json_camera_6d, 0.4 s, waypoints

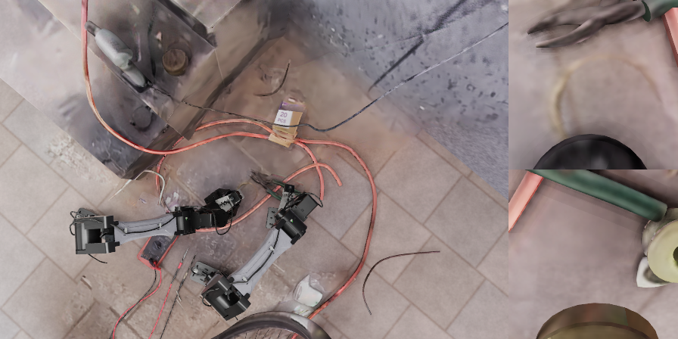R 93 167 1080, -1 9 100, 98 18 0, 61. L -81 108 1156, 56 -30 77, 52 85 -5, 62. Camera 1205, 0 -8 -100
{"right": {"position": [0.093, 0.167, 1.080], "rotation": [0.175, -0.980, 0.092, 0.985, 0.175, -0.003], "gripper": 0.061}, "left": {"position": [-0.081, 0.108, 1.156], "rotation": [0.640, -0.430, -0.636, 0.523, 0.851, -0.048], "gripper": 0.062}}

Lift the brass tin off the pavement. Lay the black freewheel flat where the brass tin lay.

{"right": {"position": [0.093, 0.168, 1.080], "rotation": [0.175, -0.980, 0.092, 0.985, 0.175, -0.003], "gripper": 0.042}, "left": {"position": [-0.068, 0.111, 1.172], "rotation": [0.616, -0.427, -0.661, 0.525, 0.849, -0.060], "gripper": 0.042}}
